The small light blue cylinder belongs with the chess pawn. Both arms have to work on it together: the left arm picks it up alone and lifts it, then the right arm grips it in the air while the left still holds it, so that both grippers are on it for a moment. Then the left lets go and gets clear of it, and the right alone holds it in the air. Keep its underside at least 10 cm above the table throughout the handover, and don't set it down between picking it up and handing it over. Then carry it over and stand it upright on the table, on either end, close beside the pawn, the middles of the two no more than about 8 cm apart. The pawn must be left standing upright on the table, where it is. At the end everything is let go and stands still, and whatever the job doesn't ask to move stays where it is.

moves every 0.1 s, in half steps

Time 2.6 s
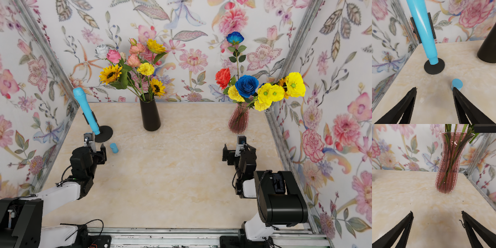C550 R558696387500526596600495502094 L400690381479537590598516516065

L558560504442524478500
L551556502447522479500
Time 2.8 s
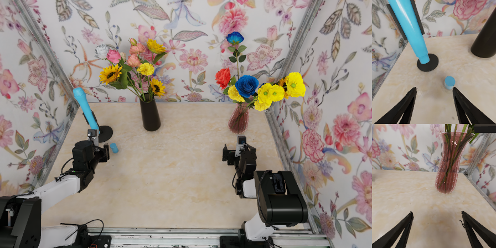C550 R558696387500526596600495502094 L404692383487548587599512508065

L544554497453520481500
L532542492464514485500
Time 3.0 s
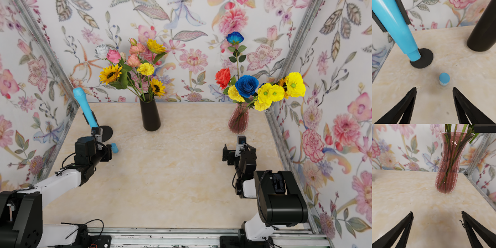C550 R558696387500526596600495502094 L406695383492557582600510503065

L526532494471510487500
L523524496477508488500
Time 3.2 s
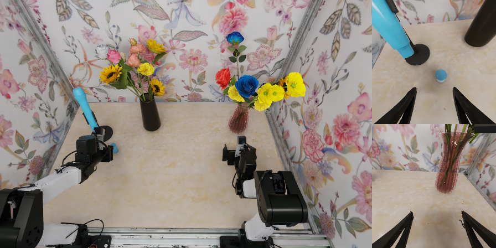C550 R558696387500526596600495502094 L408697383496562578600507500065

L521520503478508489500
L521516503481508490500
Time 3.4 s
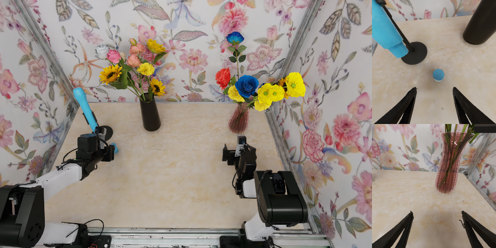C550 R558696387500526596600495502094 L409698384498565576600505497065

L519516505481508490500
L519514505481508490500
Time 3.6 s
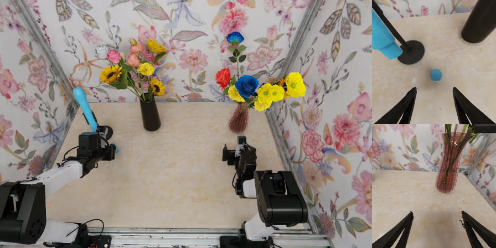C550 R558696387500526596600495502094 L411699384501568573600504495065

L515512503485506491500
L512508498489504493500
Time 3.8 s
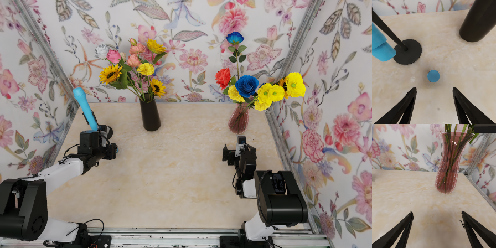C550 R558696387500526596600495502094 L412699385503570571600502493065

L506506495492502496500
L505504496495500497500
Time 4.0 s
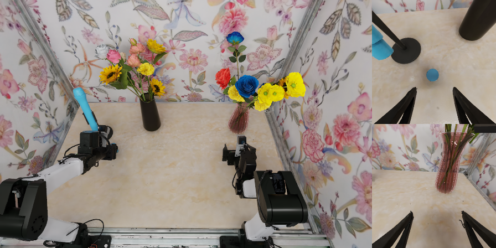C550 R558696387500526596600495502094 L412700384504571571600502493065

L504502499
hold
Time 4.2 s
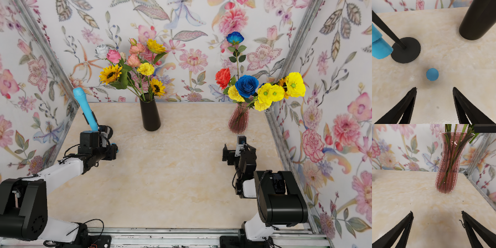C550 R558696387500526596600495502094 L412700384504571570600501493065

hold
hold
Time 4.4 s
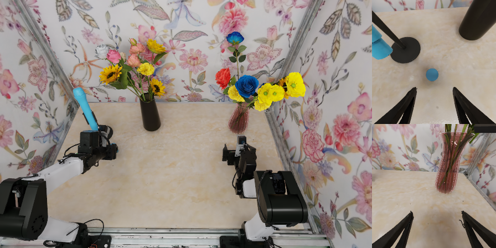C550 R558696387500526596600495502094 L412700384504571570600501493065

L498512510
L497524518
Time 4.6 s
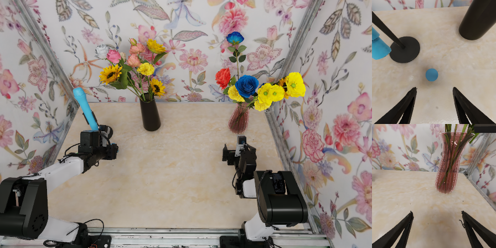C550 R558696387500526596600495502094 L412701385505572569600500493065

L497534528
L494530534
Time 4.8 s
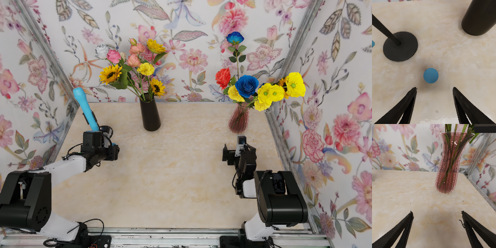C550 R558696387500526596600495502094 L412706386505575567600500493065

L494518536507500499500
L494500531510500500500
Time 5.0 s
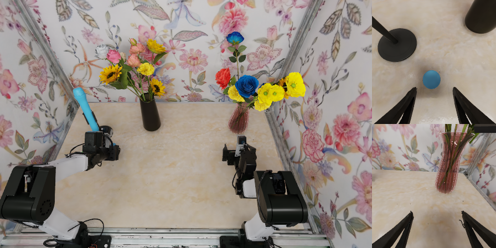C550 R558696387500526596600495502094 L412709387505575566600499493065

L496496529510500500500
L498498525508502501500
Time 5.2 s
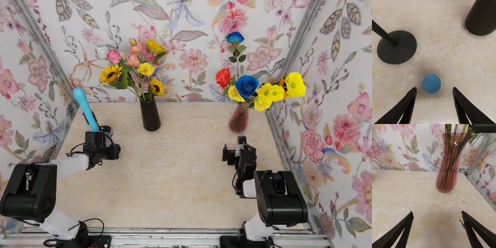C550 R558696387500526596600495502094 L412709389505574567600499493065

L496504524507500502500
L497508521507500502500
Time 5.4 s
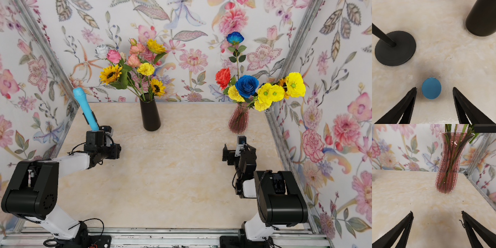C550 R558696387500527596600495502094 L412710390505574567600499493065

L497506521507500502500
L497504521507500502500
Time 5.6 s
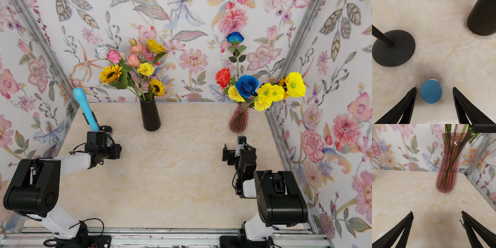C550 R558696387500527596600495502094 L412711391505574567600499493065

L495502519507500502500
L496498517507500502500
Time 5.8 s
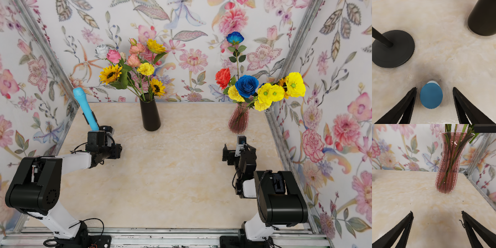C550 R558696387500527596600495502094 L412712392505574567600499493065

L495494512507500502500
L495492509
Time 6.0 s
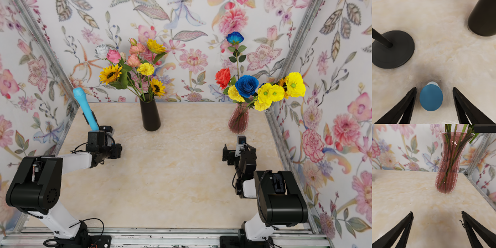C550 R558696387500527596600495502094 L412712392505573568600499493065

L495492509
L496494508
